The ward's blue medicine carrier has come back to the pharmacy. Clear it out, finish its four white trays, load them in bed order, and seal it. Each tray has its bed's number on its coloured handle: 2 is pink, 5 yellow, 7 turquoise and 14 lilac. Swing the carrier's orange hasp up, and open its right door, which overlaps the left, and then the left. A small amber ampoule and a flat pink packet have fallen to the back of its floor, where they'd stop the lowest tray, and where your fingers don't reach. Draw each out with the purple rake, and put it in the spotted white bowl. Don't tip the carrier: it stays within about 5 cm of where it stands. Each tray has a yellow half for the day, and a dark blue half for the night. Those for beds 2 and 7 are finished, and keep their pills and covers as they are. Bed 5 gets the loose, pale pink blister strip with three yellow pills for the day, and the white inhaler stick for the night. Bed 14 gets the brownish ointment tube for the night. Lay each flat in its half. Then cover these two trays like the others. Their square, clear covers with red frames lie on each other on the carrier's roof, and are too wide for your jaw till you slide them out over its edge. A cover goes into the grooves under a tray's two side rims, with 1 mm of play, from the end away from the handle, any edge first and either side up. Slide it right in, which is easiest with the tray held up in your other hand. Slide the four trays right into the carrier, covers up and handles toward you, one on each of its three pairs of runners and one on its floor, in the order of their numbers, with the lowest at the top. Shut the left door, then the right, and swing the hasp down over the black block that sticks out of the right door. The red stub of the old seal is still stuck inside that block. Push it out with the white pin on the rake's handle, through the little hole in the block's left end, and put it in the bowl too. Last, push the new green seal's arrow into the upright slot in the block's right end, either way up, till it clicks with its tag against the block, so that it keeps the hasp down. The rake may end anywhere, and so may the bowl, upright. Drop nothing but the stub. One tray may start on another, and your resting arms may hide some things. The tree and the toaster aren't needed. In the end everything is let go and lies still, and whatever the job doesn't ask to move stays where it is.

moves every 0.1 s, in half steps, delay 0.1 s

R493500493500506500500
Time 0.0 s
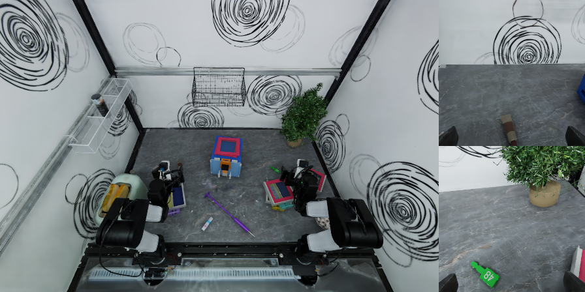C550 R594699374505531595599509491095 L443690372505517598600498495095

R486502484500512498500
R458504465500518498500
R438500453502522498500
R415498442502524498460
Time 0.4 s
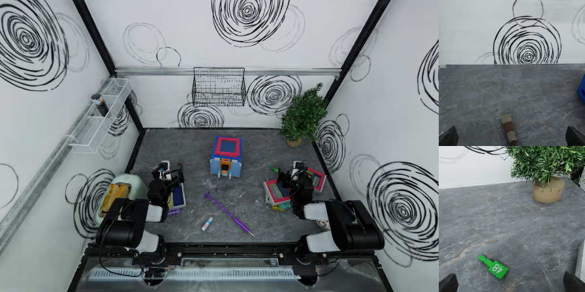C550 R588700371507531595599508491095 L443690372505517598600498495095

R412500434502526498460
R405502431502526498470
R407506430502528496490
R401506447504526496494
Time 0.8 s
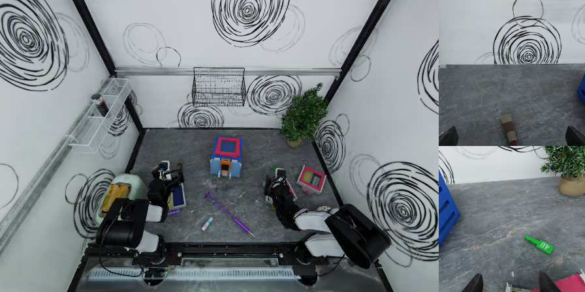C550 R564700361505531595600506493049 L443690372505517598600498495095

R390500469505524495500
R384500493505522493500
R380502506505520493500
R381506518505518491500
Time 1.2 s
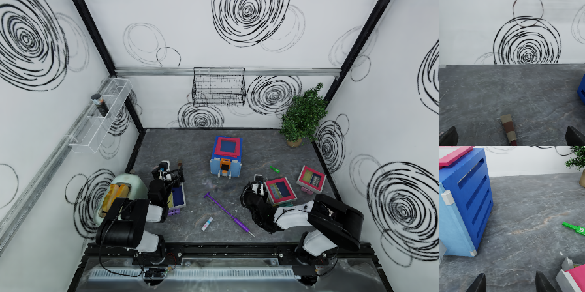C550 R540701356507530595600504491046 L443690372505517598600498495095

R380510522505516489500
R388510523503514490500
R394508523503512490500
R419504516503510492500
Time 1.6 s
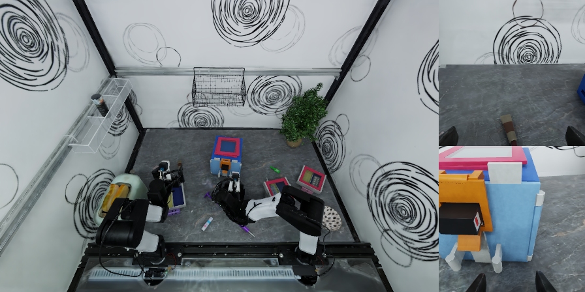C550 R519702361511529595599503488046 L443690372505517598600498495095

R441504509503508494500
R476504501503508492500
R496504496503506492500
R507504495503506492500
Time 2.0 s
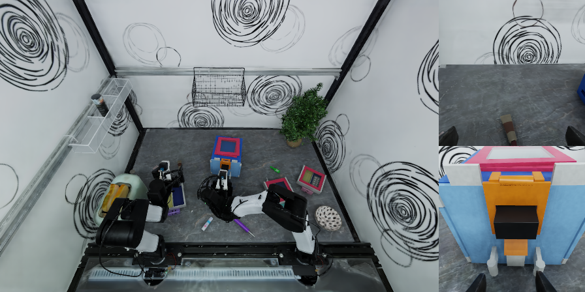C550 R506702364512528595599503486046 L443690372505517598600498495095

R507502495503506494500
R505504495501504494500
R505504495501504494500
R504504496502504496500
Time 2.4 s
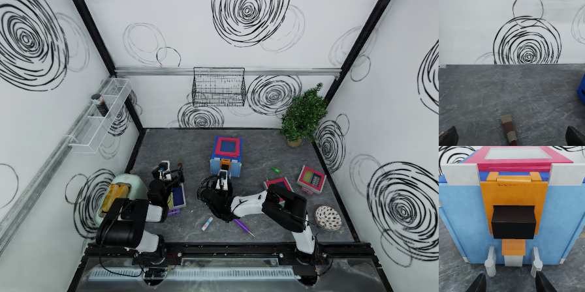C550 R506703364514527595599502485046 L443690372505517598600498495095

hold
hold
R498496502
hold
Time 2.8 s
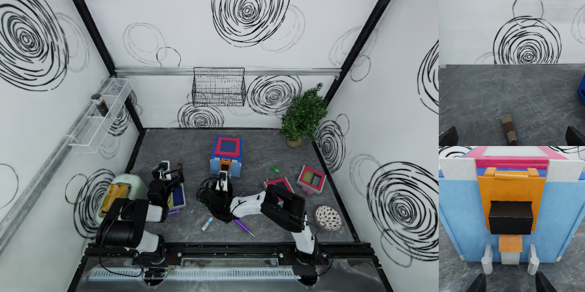C550 R507703363516526595599500484046 L443690372505517598600498495095

hold
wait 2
R502500516
R504500530
R503502542
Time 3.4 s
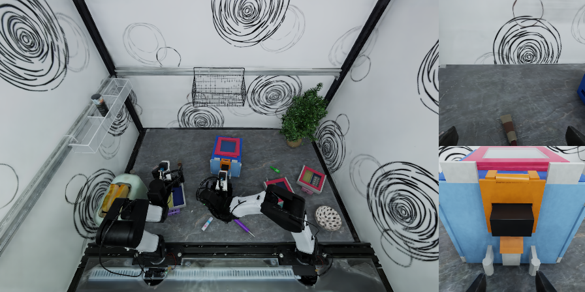C550 R506703363516526595599501484046 L443690372505517598600498495095

R504504550
R506506550
R505506546500498500500
R500504532
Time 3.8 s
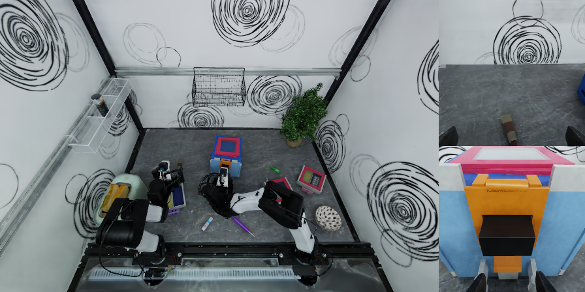C550 R508704369518526595598500482046 L443690372505517598600498495095

R496500521
R493498511498494502500
R493496509498494502500
R495498509498494502500
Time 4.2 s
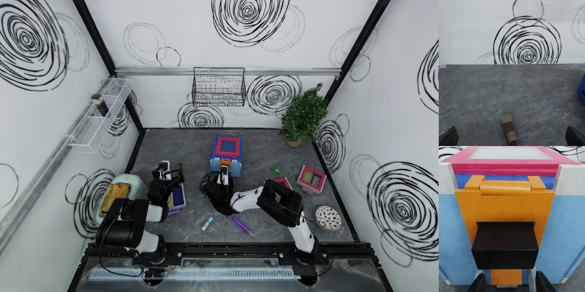C550 R509705371518525595598499481046 L443690372505517598600498495095

R495496509
R497498508
R500498504
hold
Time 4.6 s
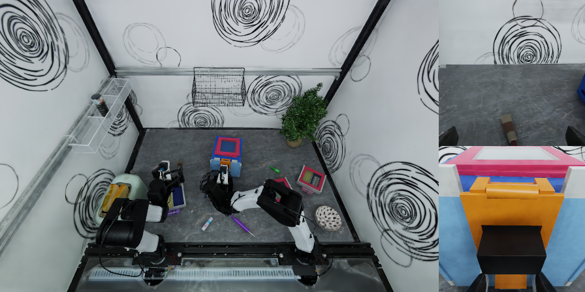C550 R508704372516526595599500483046 L443690372505517598600498495095

hold
hold
hold
hold
hold
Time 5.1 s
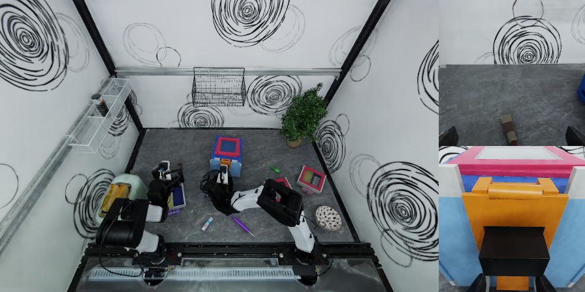C550 R508705373515526595599500484046 L443690372505517598600498495095

hold
R500496500
R500494500
R500494500500502502476
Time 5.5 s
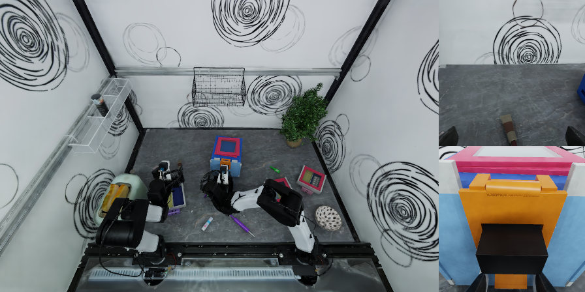C550 R508705372515526595599500484045 L443690372505517598600498495095

R500494500500502502476
R500496500500502502488
R498496500
R498494500
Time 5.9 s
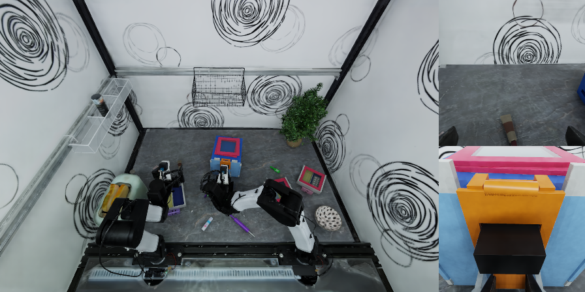C550 R508705372516526595599499484026 L443690372505517598600498495095

R498494500
R498496502500500502506
R498496502
R498496502
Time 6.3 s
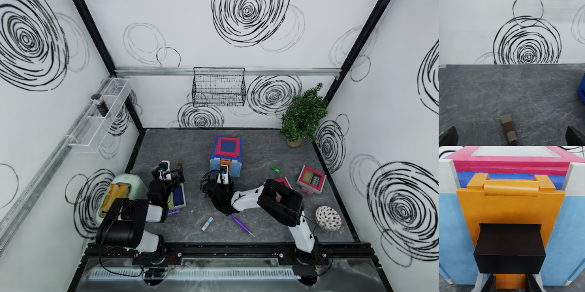C550 R508705372516527595599499484026 L443690372505517598600498495095

R498496502
R498496502
R498496502
R498492486
R496488470500502500500
R495480456
R498474448502504496500
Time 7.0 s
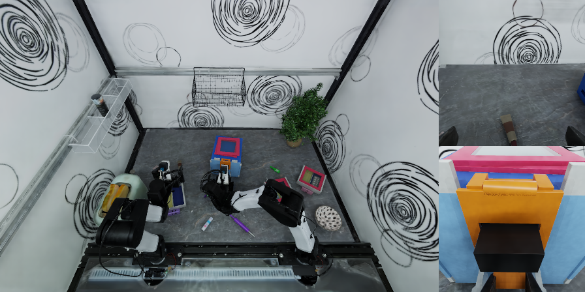C550 R508705371515528595599500484026 L443690372505517598600498495095

R498466446503502494500
R500462450505502493500
R501458454505504493500
R499452458505504491500
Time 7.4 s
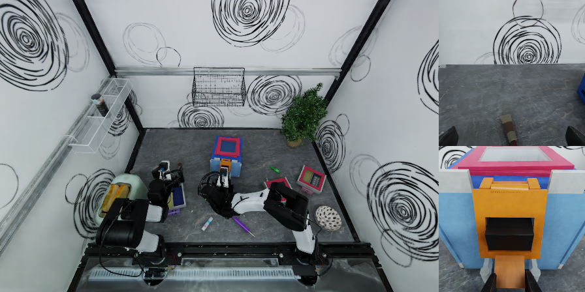C550 R507701365514530594599502484026 L443690372505517598600498495095

R502444462507504491500
R502438464507502491500
R498432470509502493500
R495430476512504497500
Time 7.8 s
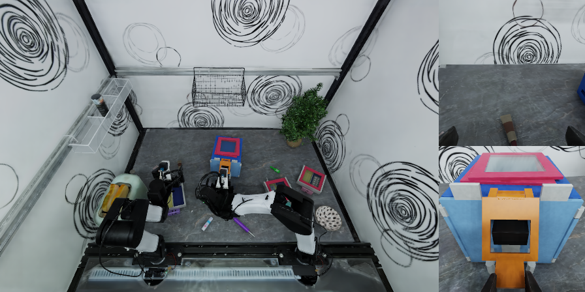C550 R506696361514532594599501485026 L443690372505517598600498495095

R496444484512504497500
R497454488512504497500
R497458490514504496500
R497460492514504498500
